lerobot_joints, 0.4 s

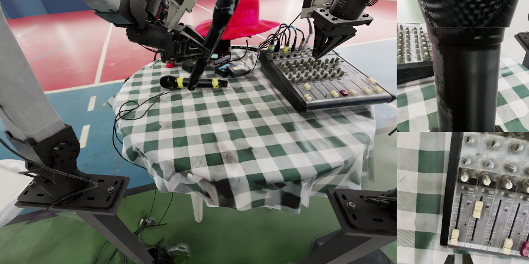R joints 13 90 80 -67 -3 -7, 317 -227 162, 21 11 -97, 35 -94 -2, 7. L joints -17 98 61 -14 72 49, 301 49 180, -10 -97 -24, -99 10 2, 36. Camera -168 13 338, 73 11 -68, 10 -99 -5
{"right_j1.pos": 13.4, "right_j2.pos": 89.9, "right_j3.pos": 80.4, "right_j4.pos": -67.1, "right_j5.pos": -3.0, "right_j6.pos": -6.9, "right_grip.pos": 8, "left_j1.pos": -17.5, "left_j2.pos": 97.6, "left_j3.pos": 60.7, "left_j4.pos": -14.2, "left_j5.pos": 72.1, "left_j6.pos": 48.8, "left_grip.pos": 40}

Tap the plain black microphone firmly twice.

{"right_j1.pos": 22.6, "right_j2.pos": 88.6, "right_j3.pos": 104.1, "right_j4.pos": -81.6, "right_j5.pos": -10.5, "right_j6.pos": -16.3, "right_grip.pos": 7, "left_j1.pos": -17.5, "left_j2.pos": 97.6, "left_j3.pos": 60.7, "left_j4.pos": -14.2, "left_j5.pos": 72.1, "left_j6.pos": 48.8, "left_grip.pos": 0}
